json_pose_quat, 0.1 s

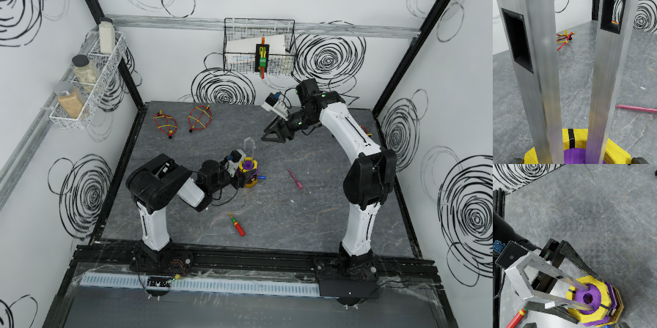R 368 -25 257, -5 82 -57, 90 -20 -38, 50. L 336 34 112, 67 -72 -19, -73 -68 -1, 66. Camera -197 24 930, 55 1 -84, 4 -100 1
{"right": {"position": [0.368, -0.025, 0.257], "rotation": [0.404, -0.742, -0.485, -0.227], "gripper": 0.050}, "left": {"position": [0.336, 0.034, 0.112], "rotation": [0.253, 0.705, -0.310, 0.585], "gripper": 0.066}}

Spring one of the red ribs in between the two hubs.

{"right": {"position": [0.378, -0.051, 0.233], "rotation": [0.353, -0.834, -0.387, -0.175]}, "left": {"position": [0.324, 0.018, 0.114], "rotation": [0.305, 0.680, -0.359, 0.562], "gripper": 0.026}}
